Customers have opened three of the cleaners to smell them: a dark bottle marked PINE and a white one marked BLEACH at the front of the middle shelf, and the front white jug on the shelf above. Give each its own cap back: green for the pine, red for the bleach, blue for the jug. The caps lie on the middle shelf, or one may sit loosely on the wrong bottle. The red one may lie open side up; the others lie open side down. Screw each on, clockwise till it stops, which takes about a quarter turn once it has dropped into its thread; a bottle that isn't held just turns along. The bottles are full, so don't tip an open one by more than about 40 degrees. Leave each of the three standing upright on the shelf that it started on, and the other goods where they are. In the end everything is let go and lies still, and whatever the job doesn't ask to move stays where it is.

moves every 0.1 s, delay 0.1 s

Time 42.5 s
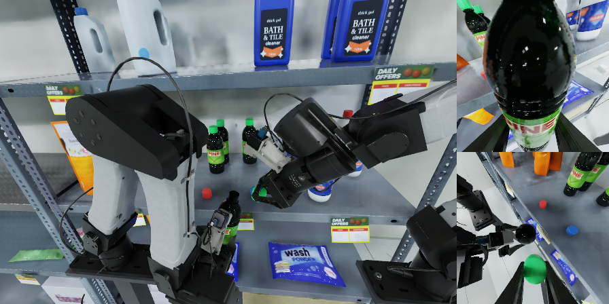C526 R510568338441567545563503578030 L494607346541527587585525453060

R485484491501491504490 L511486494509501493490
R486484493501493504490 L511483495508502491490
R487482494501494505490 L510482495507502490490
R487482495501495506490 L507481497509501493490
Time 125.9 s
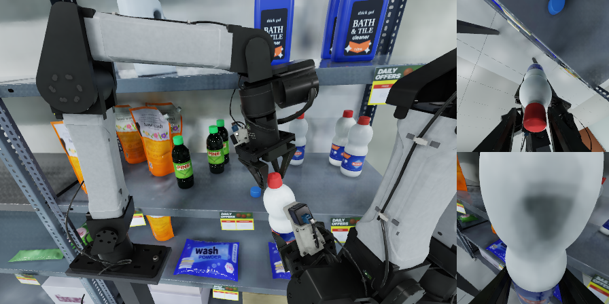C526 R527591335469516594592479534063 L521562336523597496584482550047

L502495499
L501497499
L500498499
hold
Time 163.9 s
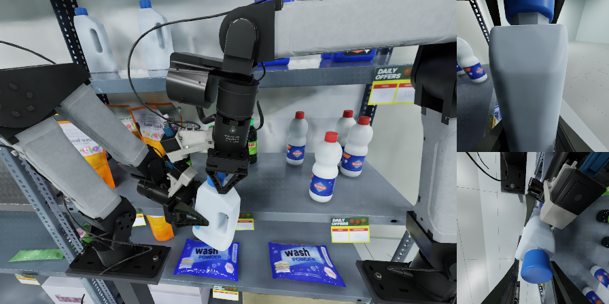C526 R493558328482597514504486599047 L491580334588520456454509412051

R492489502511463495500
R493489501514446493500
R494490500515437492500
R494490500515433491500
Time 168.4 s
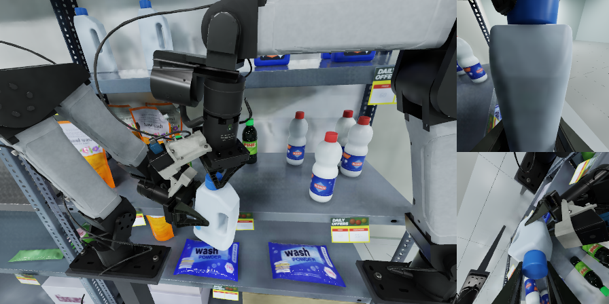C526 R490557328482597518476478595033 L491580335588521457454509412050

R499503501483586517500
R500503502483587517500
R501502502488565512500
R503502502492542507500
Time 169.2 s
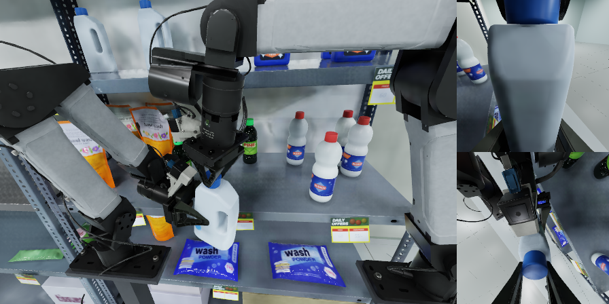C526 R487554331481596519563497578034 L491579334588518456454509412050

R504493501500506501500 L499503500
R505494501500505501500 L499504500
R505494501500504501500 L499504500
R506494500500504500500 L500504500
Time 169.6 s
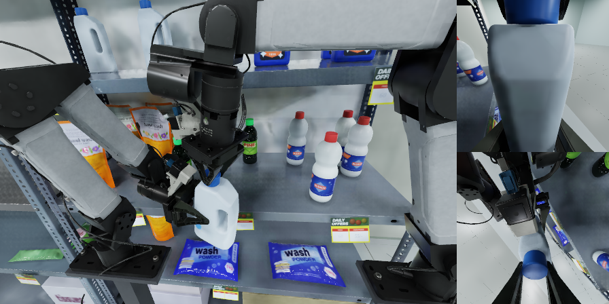C526 R487554331481597519564498577033 L491579334588517456454509412050

R504494500500503501500 L500504501502499502490
R504494501 L499504500
R503495500 L499505499
R502495500 L498505498
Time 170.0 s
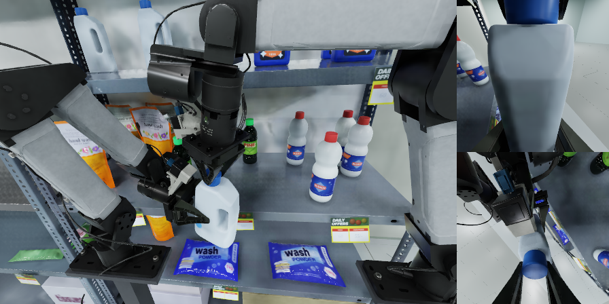C526 R487554331482597519566498575033 L491579335588518457454510412050

R502495500 L498505498
R502495500 L498505497
R502495500 L499505497
R502495500 L498505497
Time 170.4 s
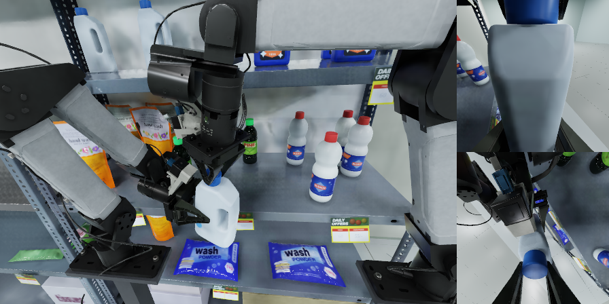C526 R488554331482597519567498575033 L491579335588518457455510412050

R502495500 L498505498
R502495500 L499505499
R502495501 L499505499
R502496501 L499505499
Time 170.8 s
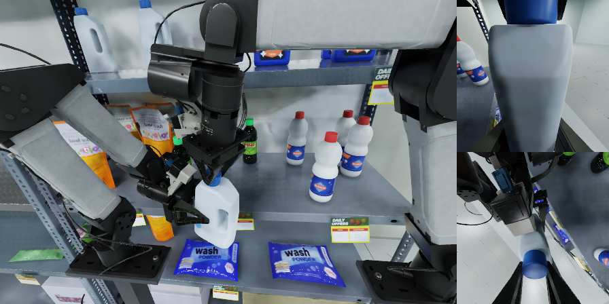C526 R487554331482597518567498575033 L491579335588518456454510412050

R502496501 L499505499
R502496501 L499505499
R501496501 L499505499
R501497501 L499505500
R501497501 L499506500501500503490
R501498501 L499506500502500503490
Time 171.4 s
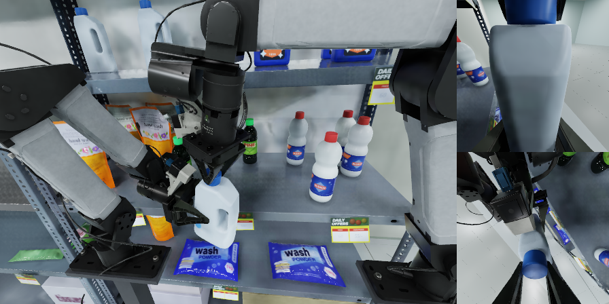C526 R488553330482597518567499575033 L491578334588516456454509412050

R501498502 L500506501503500503490
R501499502 L500507502504500503490
R501499502 L500507502503500504490
R501500502 L500508503504499504490
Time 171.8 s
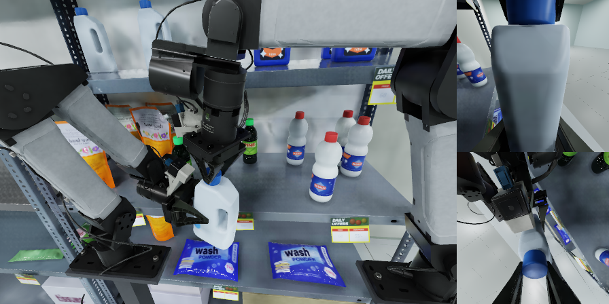C526 R488553330481597518567500575033 L491578334588514455454508412050

R501500502 L501508503505499504490
R501500502 L500508503504499504490
R500501502 L499509501502499505490
R500501502 L499509501503500505490
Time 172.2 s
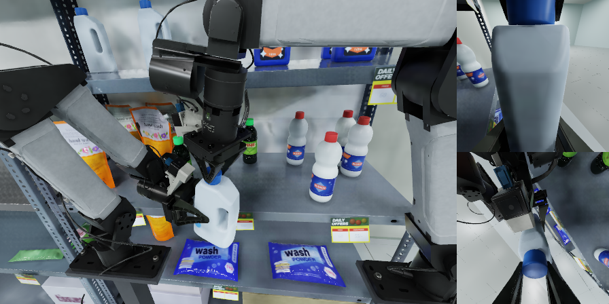C526 R488553330481597518566499575033 L491578334588515456454509411050

L500508501503500504490
L500507502505500503490
R500500502 L500507502504499504490
R500500502 L500507503504499503490
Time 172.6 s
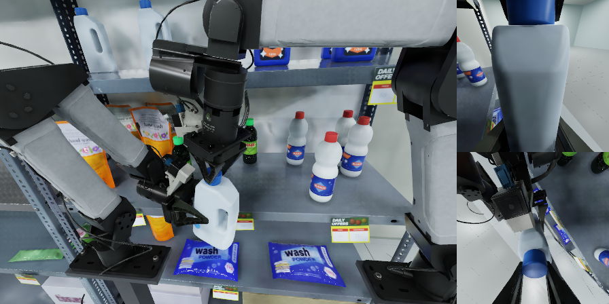C526 R488553330481597518566499575033 L491578334588515455454507411050

R499500502 L500507502504499504490
R499500502 L500507501503500503490
R499500502 L500506501502500503490
R499500502 L499506501
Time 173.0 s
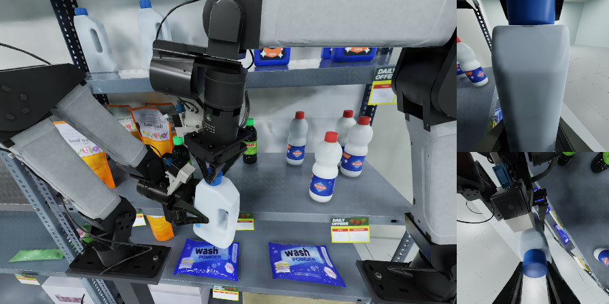C526 R488553330482597518566499575033 L491578334588516456454509411050

R499500502 L499505501502500502490
L500505502503500502490
L500505501503500502490
L500505501503500502490
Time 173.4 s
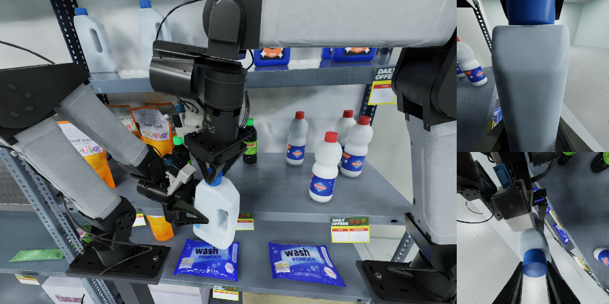C526 R488553330482597518566499575033 L491578334588516456454508412050

L500505501502500502490
R499503502500505500500 L500505501502499502490
R499506502499509501500 L500505501502499502490
R498509502498513502500 L499505500
R497509503498514502500 L499504499
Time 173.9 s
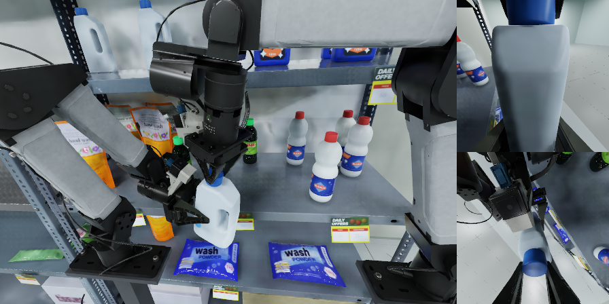C526 R489554330483597518568498573033 L491579335588518456454509411050

R496506503494534507500
R495503504491554512500 L500499498
R495503504488570515500 L500498499
R496502505486580516500 L500496500
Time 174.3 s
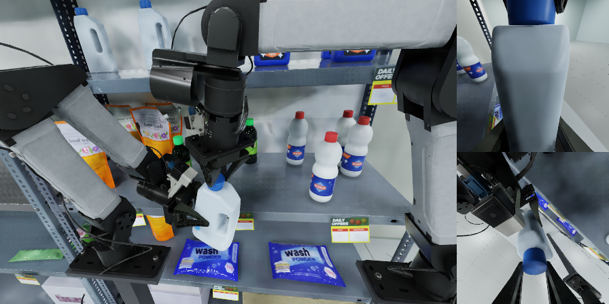C526 R489555331484597518585504552034 L490581334588521457455509411050

R497502505489563513500 L500495501
R497504505492541508500 L501495501
R497505504495524505500 L502494502501501497490
R497505504497515503500 L502494502501501497490
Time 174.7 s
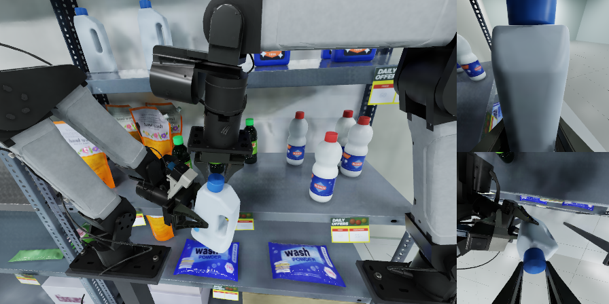C526 R490554333484597520599516500034 L490581334588521457455507411050

R497506504497511502500 L502494502501501497490
R497506503498508501500 L502495502
R497507503498505500500 L502495502
R497507502 L501495501
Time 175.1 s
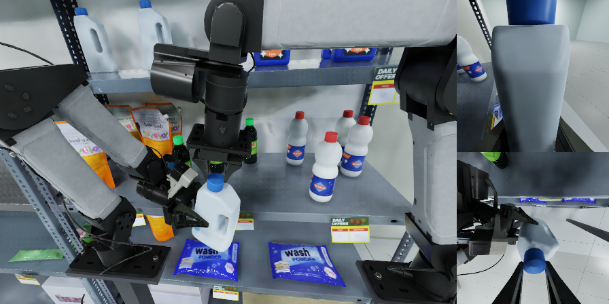C526 R491553334484597520598518491033 L490581334588521457454509411050

R497506502 L501495501
R497506501 L501495501
R497506500 L501495501
R497506500 L501495500
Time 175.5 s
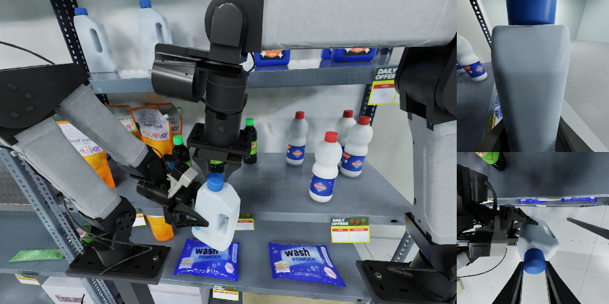C526 R491553335484597520598519490033 L490581335588522457455508411050

R497506500 L501495500
R497506499 L501496499
R497506499 L501496499
R498506499 L501496499
R498506499 L501496499
R498506499 L501496499
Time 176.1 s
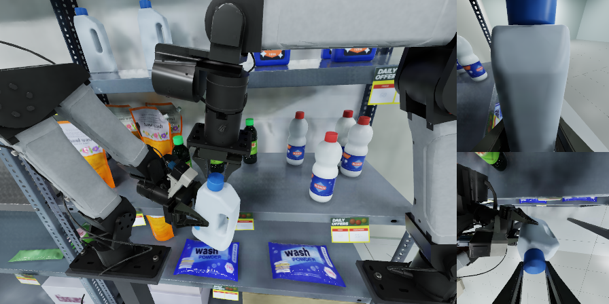C526 R491553335484597520598519490033 L490581335588522457455509411050

R498506499 L500496499
R498506499 L500496499
R498505499 L501496499
R498505499 L501496500
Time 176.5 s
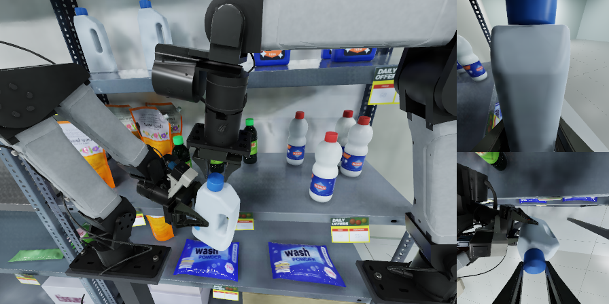C526 R490554335484597519598519490033 L490581335588522457455509411050

R498505499 L501496499
R499504499 L500495498
R499504499 L500495498
R499504499 L501495499
R499504499 L501495499
R499504499 L500495499498500498490
R499504499 L500495499498500498490
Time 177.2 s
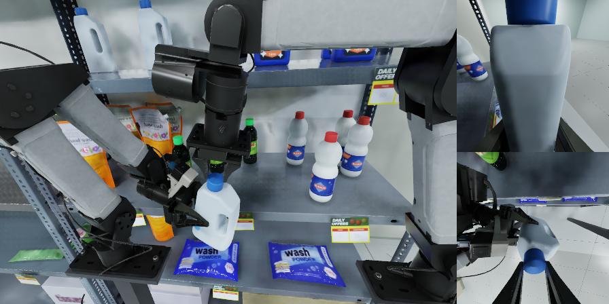C526 R490554335484597519598519490033 L490581335588523458455509411050

R499504499 L501495499498500497490
R499504499 L501495499498500497490
R499504499 L500496498497500497490
R498504498 L499496496496501497490
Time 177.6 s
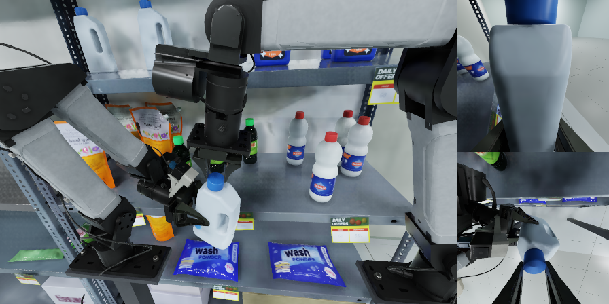C526 R490554335484597520598518490033 L491581335588524458455511411050

R498504498 L499496496496501497490
R499503498500500499515 L500495497497501497490
R499501498500500499515 L500494499498500496490
R504488493499499499508 L500496500497500498490
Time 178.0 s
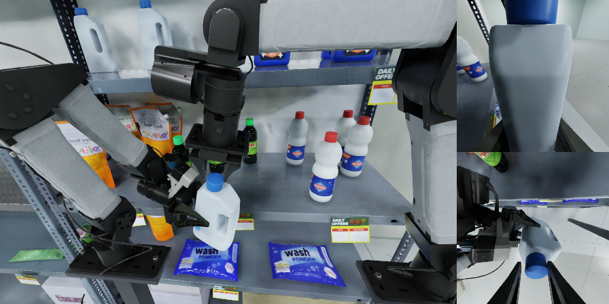C526 R489554337484596521598519490043 L491581334587522457454510412050

R507473484497498500500 L499498501
R506470481497498502500 L500499502
R503477480497497503500 L500499504
R504485477496497501500 L500497506498497500490
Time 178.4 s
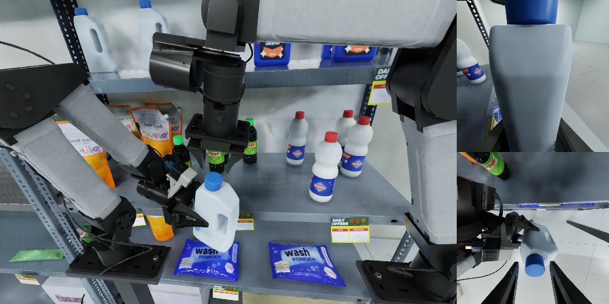C526 R490549338484596524598519489047 L490580334587520456453509412050

R505485475496497502500 L501494508499496500490
R504483472496496503500 L499482517497490500490
R505483470497496503500 L497471522493485501490
R506482472497497503500 L496474520491486501490
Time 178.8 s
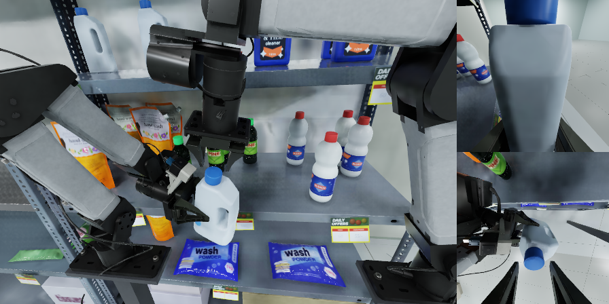C526 R490548336484596524598519490047 L490577337590520461459512410050

R507480473497497504500 L495471516488487501490
R508478474497497505500 L493468515487486501490
R509476473497497505500 L492460517490485500490
R510476474496497505500 L495469514491489500490
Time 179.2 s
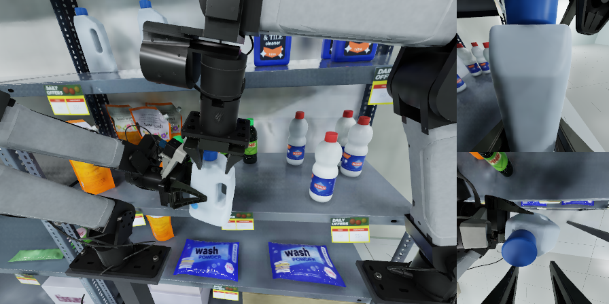C526 R490547332483595525598519492047 L488566343596517477475507403050

R511475475496497505500 L495465513492489499490
R511475474497497506500 L493460513493488498490
R511474472497497506500 L491452514496486498490
R511476474497497506500 L494460512497489498490
